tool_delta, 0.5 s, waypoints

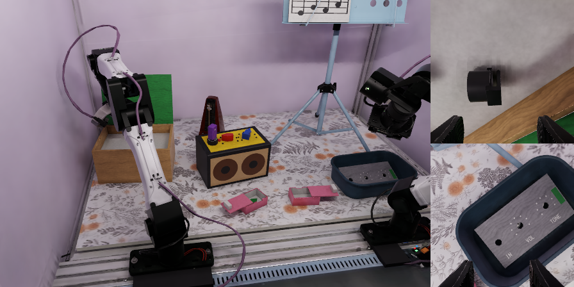R 461 454 815, 16 75 64, 90 15 -40, 33. L -291 534 998, 15 97 20, -72 -3 69, 46. Camera 688, 0 52 85, 100 -1 0

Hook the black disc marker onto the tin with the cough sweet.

R500500500500500500501 L503493500504500497499
